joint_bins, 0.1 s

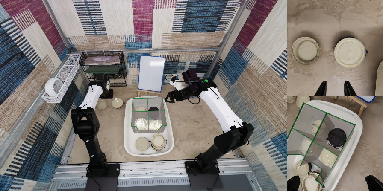R joints 18 91 102 -71 -20 -1, 340 -139 284, 32 46 -83, 45 -84 -30, 92. L joints 0 112 104 -58 -2 -1, 468 310 168, 39 3 -92, 2 -100 -2, 27. Camera -138 43 891, 64 0 -77, -3 -100 -2

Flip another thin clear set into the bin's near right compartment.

123 129 128 129 120 121 255 130 131 125 136 130 130 71
